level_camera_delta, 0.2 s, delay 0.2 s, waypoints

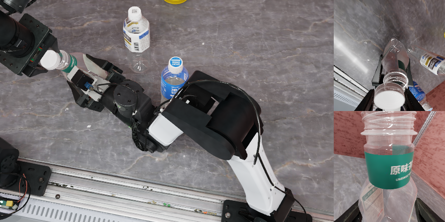R -196 721 459, -75 1 67, 60 -42 68, 68. L -239 618 423, 23 94 26, 57 -35 74, 40. Camera 847, 1 90 44, 100 -1 0

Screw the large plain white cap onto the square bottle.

R501497499500501501476 L507506507502504498498
